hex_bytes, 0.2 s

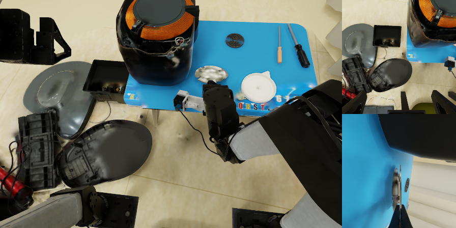R 93 516 317, 0 37 93, -2 -93 37, 3. L -249 251 235, 5 88 47, 100 0 -10, 95. Camera 560, -6 92 39, 100 6 0

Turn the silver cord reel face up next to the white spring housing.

7ED8797D281681490FFFF800800800800800800000
